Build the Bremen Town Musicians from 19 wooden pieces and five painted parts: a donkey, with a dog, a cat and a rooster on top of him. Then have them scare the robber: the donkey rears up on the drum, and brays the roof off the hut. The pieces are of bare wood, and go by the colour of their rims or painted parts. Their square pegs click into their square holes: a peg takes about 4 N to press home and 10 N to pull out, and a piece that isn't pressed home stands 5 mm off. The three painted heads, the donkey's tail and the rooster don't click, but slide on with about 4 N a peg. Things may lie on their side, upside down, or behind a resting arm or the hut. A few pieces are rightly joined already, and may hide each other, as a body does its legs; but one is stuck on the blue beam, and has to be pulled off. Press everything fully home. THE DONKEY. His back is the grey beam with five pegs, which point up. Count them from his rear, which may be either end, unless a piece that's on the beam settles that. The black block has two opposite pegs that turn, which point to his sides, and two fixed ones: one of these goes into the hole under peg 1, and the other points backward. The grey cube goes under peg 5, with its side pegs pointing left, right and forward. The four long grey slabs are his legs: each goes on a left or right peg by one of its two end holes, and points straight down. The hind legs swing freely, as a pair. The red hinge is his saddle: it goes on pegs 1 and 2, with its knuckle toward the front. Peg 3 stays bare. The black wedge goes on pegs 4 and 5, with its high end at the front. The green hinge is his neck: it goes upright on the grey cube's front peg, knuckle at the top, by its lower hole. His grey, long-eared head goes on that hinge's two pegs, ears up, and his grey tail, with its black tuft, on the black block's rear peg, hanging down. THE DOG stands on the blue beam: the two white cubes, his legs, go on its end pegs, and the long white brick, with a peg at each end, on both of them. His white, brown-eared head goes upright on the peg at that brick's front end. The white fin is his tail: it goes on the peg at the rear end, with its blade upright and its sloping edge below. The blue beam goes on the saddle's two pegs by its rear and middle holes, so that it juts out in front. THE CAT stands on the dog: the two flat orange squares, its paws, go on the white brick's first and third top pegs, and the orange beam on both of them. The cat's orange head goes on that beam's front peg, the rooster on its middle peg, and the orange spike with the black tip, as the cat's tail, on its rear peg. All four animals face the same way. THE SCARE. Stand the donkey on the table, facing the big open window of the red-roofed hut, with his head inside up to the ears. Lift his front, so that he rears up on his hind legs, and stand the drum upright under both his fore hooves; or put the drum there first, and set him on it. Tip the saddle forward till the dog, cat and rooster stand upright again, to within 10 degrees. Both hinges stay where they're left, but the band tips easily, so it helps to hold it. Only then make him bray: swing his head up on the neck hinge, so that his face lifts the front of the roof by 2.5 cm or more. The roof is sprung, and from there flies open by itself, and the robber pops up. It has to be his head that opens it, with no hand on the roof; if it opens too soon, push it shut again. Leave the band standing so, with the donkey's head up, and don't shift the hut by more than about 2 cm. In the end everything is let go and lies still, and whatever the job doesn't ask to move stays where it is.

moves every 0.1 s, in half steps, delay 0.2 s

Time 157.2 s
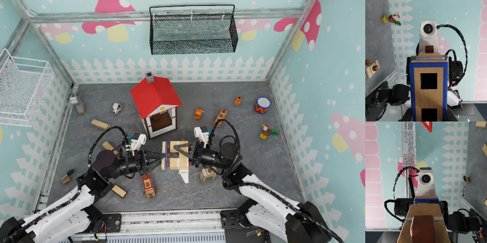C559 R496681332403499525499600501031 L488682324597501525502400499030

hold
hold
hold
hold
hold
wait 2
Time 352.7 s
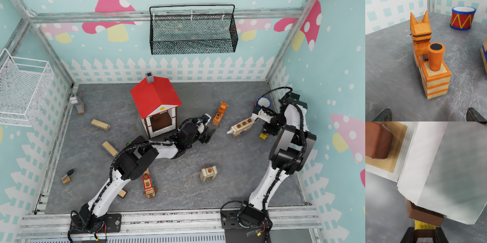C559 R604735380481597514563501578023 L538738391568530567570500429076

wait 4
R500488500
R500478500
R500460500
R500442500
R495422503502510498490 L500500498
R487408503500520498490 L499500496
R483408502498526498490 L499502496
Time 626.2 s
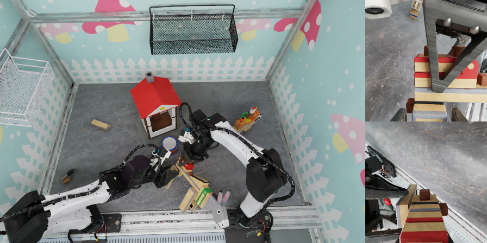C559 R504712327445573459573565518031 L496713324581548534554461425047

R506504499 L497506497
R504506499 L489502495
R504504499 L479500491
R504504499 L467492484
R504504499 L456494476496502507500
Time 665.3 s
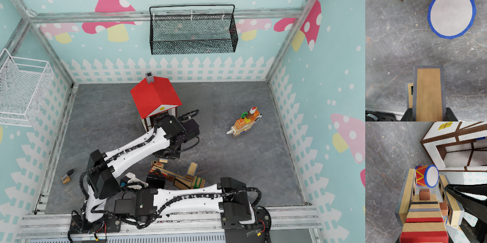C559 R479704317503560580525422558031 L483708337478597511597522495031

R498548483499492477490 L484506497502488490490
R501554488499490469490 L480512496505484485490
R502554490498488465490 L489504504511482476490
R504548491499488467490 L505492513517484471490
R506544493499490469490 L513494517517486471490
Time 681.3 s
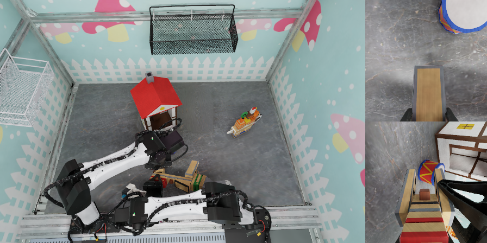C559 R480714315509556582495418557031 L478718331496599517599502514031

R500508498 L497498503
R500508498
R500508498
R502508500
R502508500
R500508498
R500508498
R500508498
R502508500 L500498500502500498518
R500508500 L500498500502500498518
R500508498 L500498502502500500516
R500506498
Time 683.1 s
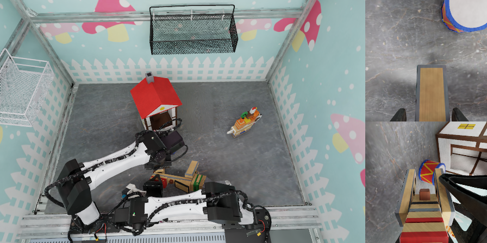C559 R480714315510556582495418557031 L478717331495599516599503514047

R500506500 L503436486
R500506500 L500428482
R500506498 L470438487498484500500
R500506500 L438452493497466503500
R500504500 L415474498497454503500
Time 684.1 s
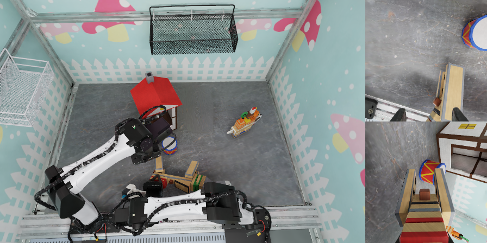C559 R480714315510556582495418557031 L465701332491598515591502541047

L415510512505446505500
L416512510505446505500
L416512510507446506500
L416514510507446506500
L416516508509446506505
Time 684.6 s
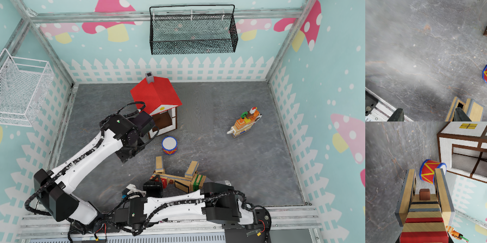C559 R480715315510556582494418557031 L449703335483598512572504570052

L418516509509446506505
L420518509510446508500
L420520509510446508500
L419522505508448510500
L418522502508448510500
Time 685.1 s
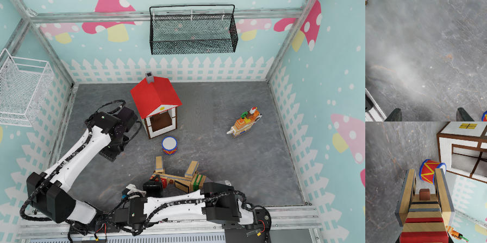C559 R480715315510556582494418557031 L432706337474596507540505592056

L416522500508448512500
L416524498508448512500
L415526494507448514505
L416530490505448513505
L415532486503448515500
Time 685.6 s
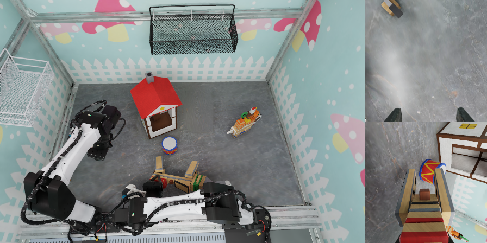C559 R480715315510556582494418557031 L417710338467594500509504599057

L416536484503448515500
L415540477499448516500
L418546474497450516500
L443536479497466512500
L446536476495468511500
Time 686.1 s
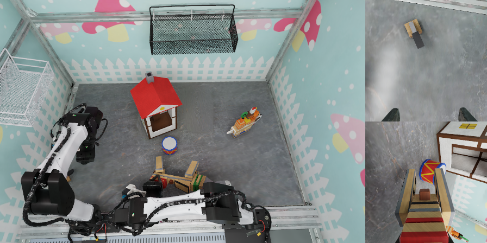C559 R480715315510556582494418557031 L400715335462592489474501597061

L446536474495468511500
L447538472494468511500
L453540469492474508500
L465536474494482507500
L473534476494486507500
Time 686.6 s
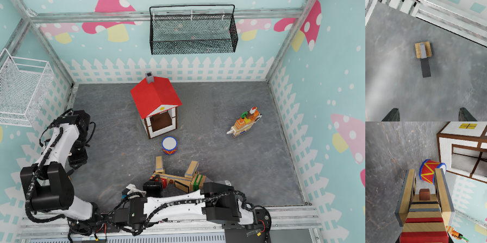C559 R480715315510556582494418557031 L389721331460589478452501588061

L476530478495488505500
L480528481495490505500
L482526482495490505500
L487522483493494503500
L489522483493496503500
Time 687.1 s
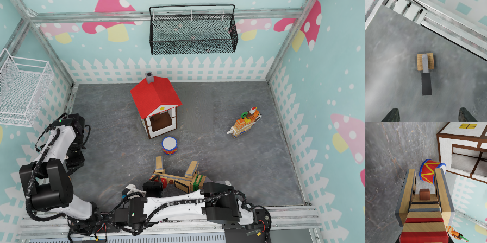C559 R480715315510556582494418557031 L385724329460588475446500584061

L490524481493498503500
L490528479494498501500
L492524482494498501500
L493518484
L497514487494500501500
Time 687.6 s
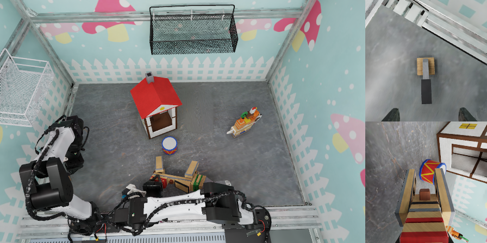C559 R480715315510556582494418557031 L383727328460588474444499583061

L497514485492502500500
L497514485492502500500
L497512485492502500500
L498512483492502500500
L498512483492502500500
L498512483492502500500
L498512483492502500500
L498512483492500500500
L499510487494500501500
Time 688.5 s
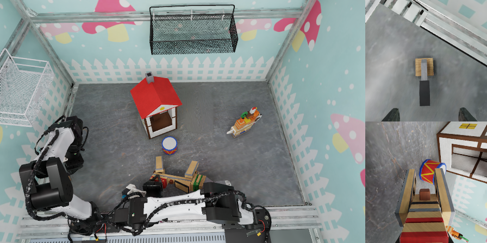C559 R480715315510556582494418557031 L383727328460588474443498582061

L497506493
L499504494
L499504494
L499504494
L499504494
L499504496
L499504496
L499504496
L499504496
L499504496
L501502496
L501502496
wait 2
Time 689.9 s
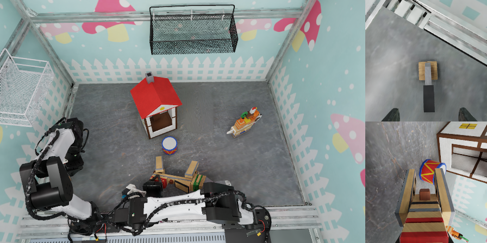C559 R480715315510556582494418557031 L383728327459587472444500583061

L493516494
L484532490
L478544487
L477546495502500500500
L477542501
L477540503506502501500
L482526506506502501500
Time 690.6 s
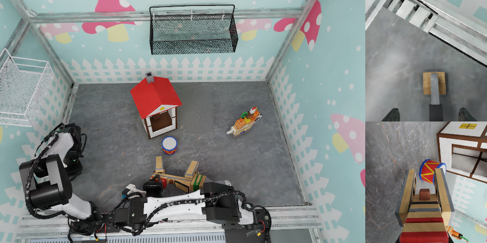C559 R480715315510556582494418557031 L380735323461587469442503582061

L484522507505502503500
L486520507505502503500
L487520501
L489518502
L489516504
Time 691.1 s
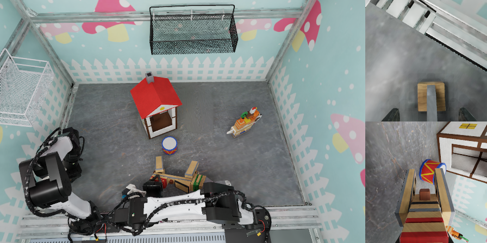C559 R480715315510556582494418557031 L377741322460587470442502582061

L489516504
L491512502
L491512502
L491512502
L493510503
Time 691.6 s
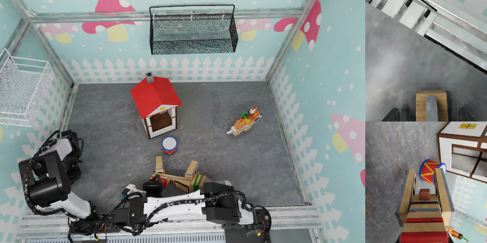C559 R480715315510556582494418557031 L375744321460587471442501582061

L495504503502498500500
L497502505
L497502503
L499502506
L499502506
L499502506
L499502506
L499502506
L499502506
L499502506
L499502506
L501502506502500500460
L501502506502500498460
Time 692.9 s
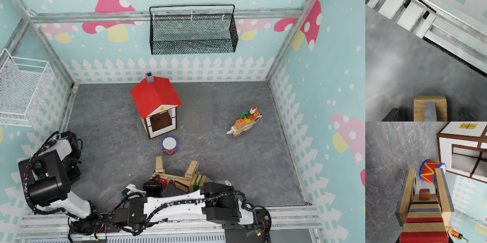C559 R480715315510556582494418557031 L375745321459587471442501582061

L504502501502500498460
L504500501502500498471
L504502501502500498472
L504502501502500498472
L504502501
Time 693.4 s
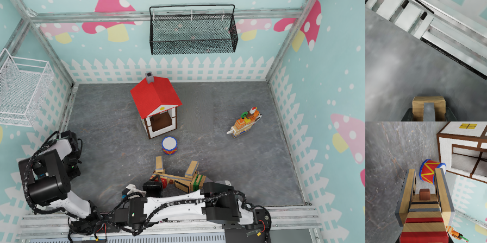C559 R480715315510556582494418557031 L374745321459586471442500582029

L504502501
L504502501
L504502501
L504502501
L504502501
L504500501
L504500501
L504490501
L504480501
L503460503
L503442503
R502486502496498501490 L508430520513512497490
R505470507491496504490 L513428536524524495490
R506456510489494506490 L519438545528536494490
R505442513486494509490 L524450550528544494490
R506432511485492513490 L527462555528548494490
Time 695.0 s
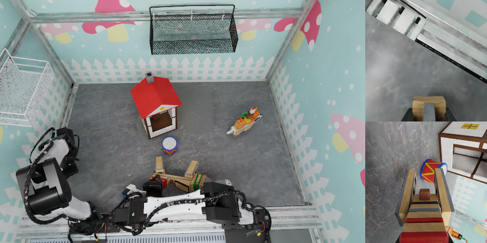C559 R480715315511558581492419558031 L374737324458589480446494584029

R504434509485490513490 L530468558528550496490
R505440507487488512490 L529466562529552498490
R503442507487488512490 L531462566533554501490
R501444506489486512490 L532460568534554503490
R501444506489486514490 L532458568534554503490
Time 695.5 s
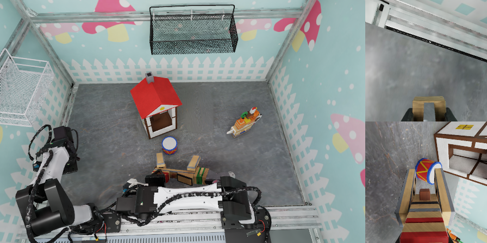C559 R482706318506564577493424564031 L379731331459591505469481593029

R501442506489486514490 L534454571534554505490
R499442506490486516490 L535450573535554508490
R499444506492486517490 L538448572536556512490
R497444505492486517490 L539444572536556512490
R497444505492486517490 L540440570538556514490
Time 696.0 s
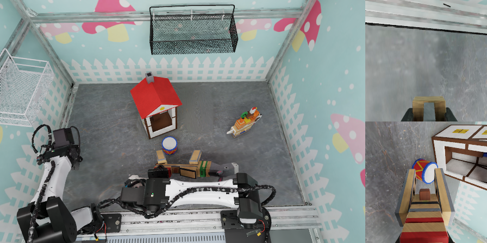C559 R484698319499569572489428569031 L385726340465587534501464593029

R495444505494486517490 L542434571539554517490
R497444503494484517490 L546432569539554519490
R497442503496484520490 L547426568541554519490
R497442503496484520490 L547424566543554520490
R495442505497484522490 L550420562542554522490
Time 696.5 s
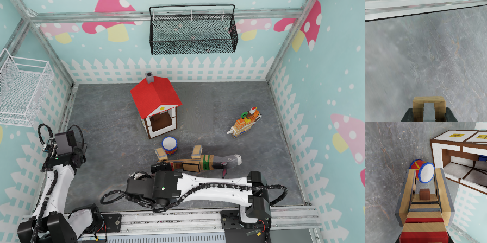C559 R486692320494572569486431571031 L392721347472580553528453584029

R491444504497484522490 L554416561544554522490
R489444504499484522490 L557412559546554524490
R489444504499484522490 L558410554546552524490
R487442503501484525490 L559408550548552525490
R487440503501484525490 L561404548550550525490
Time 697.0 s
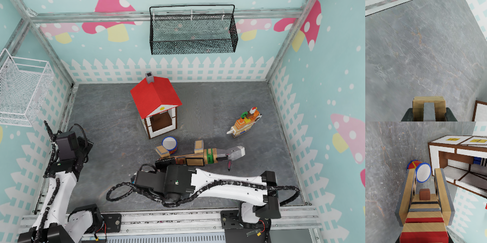C559 R489686321488574566482433572031 L399715353484568571554446564029

R487438503500484527490 L562402544552550526490
R487438503502484527490 L567398539551550528490
R485436503502484527490 L568394535553550528490
R483436502504484528490 L569392530555550528490
R483436504504484528490 L568392525555550528490
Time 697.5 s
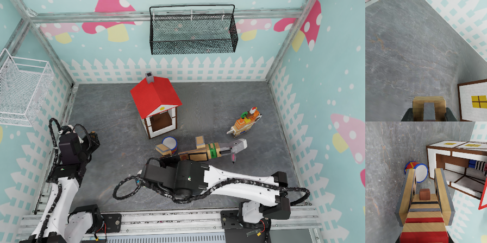C559 R491681321481575564477433571031 L409708358499555584575445537029

R481436504504484529490 L571392520557548529490
R481434504506484530490 L574388516559548529490
R481432502506484530490 L576388508560548527490
R481432502506484530490 L573386504561546528490
R481432504508484530490 L574384498561546528490
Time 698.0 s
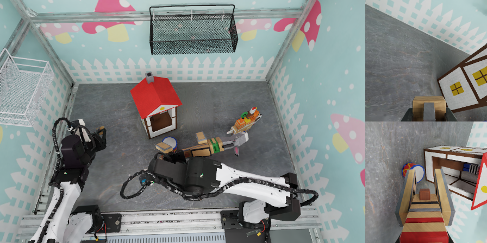C559 R493676321475574562473433569031 L420700360516539591588452505029

R479430504507486532490 L577386492563546528490
R479430504509484533490 L577386486563544528490
R477430503509484533490 L576388480566544527490
R477430503509484533490 L575386475566544527490
R477430503509486533490 L574388471566542525490
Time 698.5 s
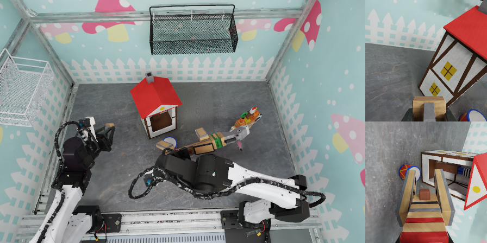C559 R495672321469573561469432566031 L432691360534523591591467474029

R477430503509486533490 L573388465568542525490
R477428503509486533490 L573392457569542523490
R477426503511484533490 L570394452571540524490
R477424503511484535490 L571394448571540522490
R475422503513484536490 L568396443571540522490
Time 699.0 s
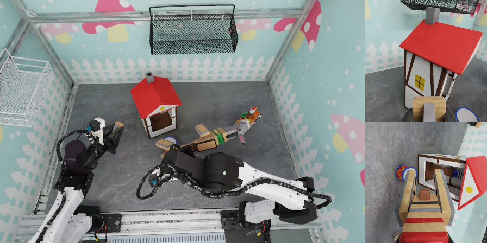C559 R497668321464572560466430563031 L443683356553508584585488448029

R475422503513486536490 L567398439571538520490
R473424502513486536490 L564402434572538518490
R473424502513486536490 L563406428574538518490
R475422503513486536490 L557410425574536516490
R475420503513486536490 L556412422575536514490
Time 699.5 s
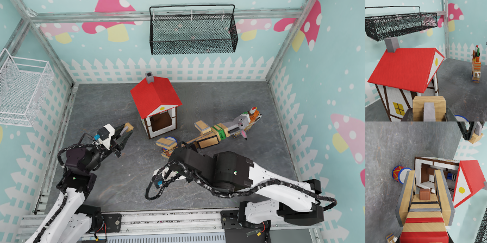C559 R499665321459570559463428559031 L455674350570495571571514431030

R475420503515486536490 L553416417573534512490
R473418502514486538490 L551418415573534512490
R473418502514486538490 L547424414574534510490
R473418502514486538490 L544426413572532508490
R473422502515488536490 L542430413572532506490
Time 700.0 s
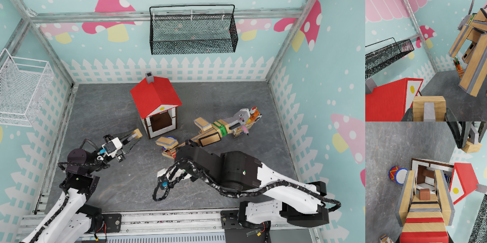C559 R500661321454567558460426554031 L466666338585483549551545427030

R471422502515488536490 L540436411571532505490
R471424504514488538490 L535440414569530503490
R469424503512490537490 L530442421566528500490
R469426503512492537490 L523446431558522498490
R469432503511492535490 L523448444552518497490
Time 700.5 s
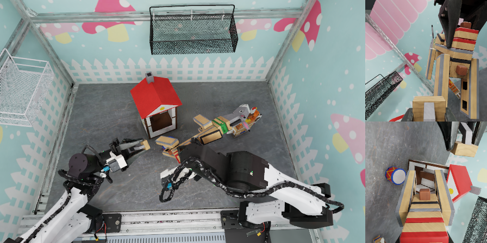C559 R501659320451566558459424551031 L474662327593477528536566434029

R467432503511494535490 L521448451544516495490
R467432503510494537490 L519448459541514493490
R466432505510494537490 L516444465537510492490
R468432505508494537490 L511444470533508491490
R468434505508494537490 L508442475531506490490
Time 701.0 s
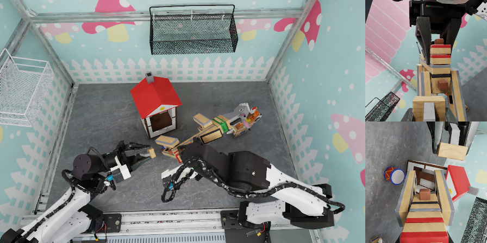C559 R501659320450565557458424550031 L479661321596477514527577442029

R468434505508496537490 L508444483527504490490
R467432503510496537490 L511448486523504491490
R467432503510496537490 L507448485521504488490
R469432503510496537490 L501446484521502488490
R468432505511496535490 L497446485521500488490
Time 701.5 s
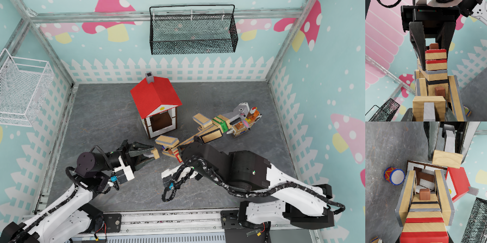C559 R501659321450565557458424550031 L482661321597477510524580445029

R468432505511496535490 L496444483521500488490
R468434505511496535490 L496444483519500488490
R468432505510496537490 L496444483519500488490
R468432505510496537490 L495444485519500488490
R468432505510496537490 L495446485519500488490
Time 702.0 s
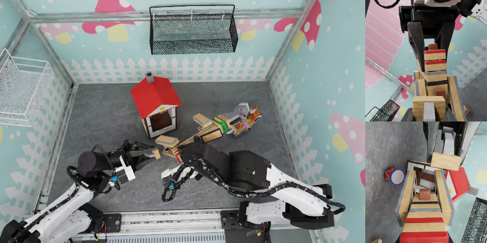C559 R501659321450565557458424550031 L482661321597477509524581446030

R469434503511496535490 L495446485519500488490
R469434503511496535490 L495446485517500487490
R469438503509496535490 L495446485517500487490
R468442505507498532490 L495446485517500487490
R468444505508496530490 L495446485517500487490
R466444505508496530490 L495446485517500487490
R466444505508496530490 L495452487517500489490
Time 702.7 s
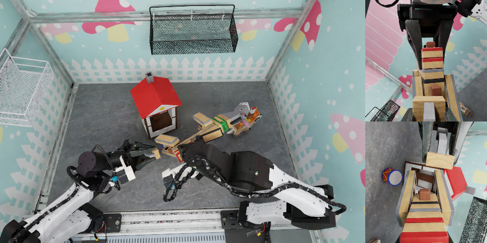C559 R502657321448563558460423549031 L482661321597477509525581446030

R467444503508496530490 L494466489512500492490
R466444505508496530490 L497482493505500495490
R466444505508496530490 L498494498
R466444505508496530490 L500496498
R466444505508496530490
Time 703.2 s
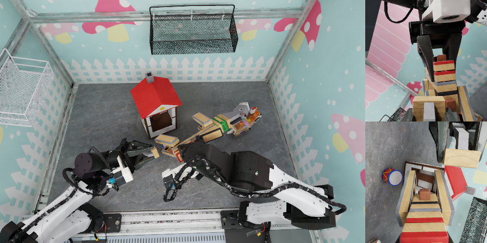C559 R501657320448564557459423549031 L482654319596471507529583453030

R466444505508496530490
R468446505508498530490
R472450504508498528490
R478456505507500524490
R481462504506500520490
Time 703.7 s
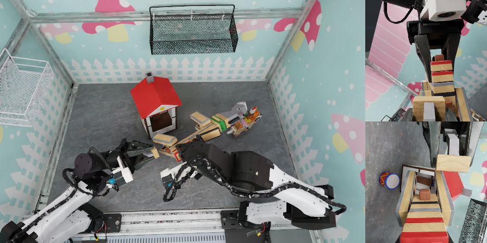C559 R500655320445561557462421548031 L482654319595471507529583453030

R481468504504500517490
R481470504504500517490
R482470506505500515490
R482470506505500515490
R481470504505500515490
R481472504505500515490
R481472504505500515490
R482472506505500515490
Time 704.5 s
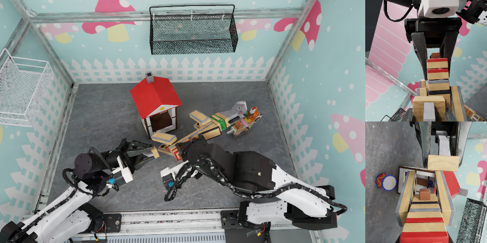C559 R500654320444559558464420547031 L482654319595471507529583452030

R482472506505500515490
R482472506505500515490
R481472504505500515490
R481472504505500515490
R483474504503500515490
R485476505503500513490
R485476505503500513490
R485476503503500513490
R485476505503500513490
R485476503503500513490
R485476503503500513490
R483478504503500513490
R485478505503500513490
R485476505503500513490
R485478503503500513490
R485478503503500513490
R485478503503500513490
R485478505503500513490
R485478505503500513490
R487480503504500511490
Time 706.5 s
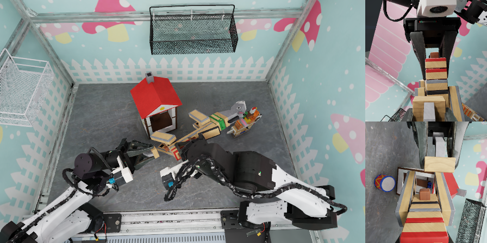C559 R499653321442558558465419547031 L482654319595471507529583452030

R489482502502500509490
R489484502502500509490
R491484504502500509490
R491486504502500509490
R489486502502500509490
R489486502502500509490 L505504505500498502490
R491486502502500509490 L510506510497496503490
R491486504502500509490 L512506511497494503490
R491486504502500509490 L511504515497492503490
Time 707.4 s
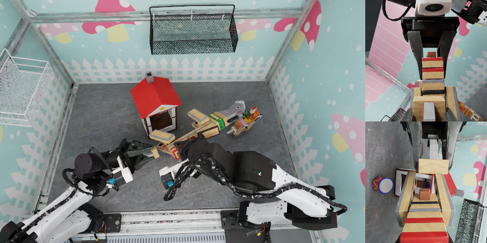C559 R498652321441557558466418546031 L482654319595471507529583452030

R491486502502500509490 L513504517500490502490
R491486502502500509490 L511502517502490502490
R491486502502500509490 L511502515502490502490
R491486502502500509490 L506500511504492501490
R491486502502500509490 L502496509506494499490
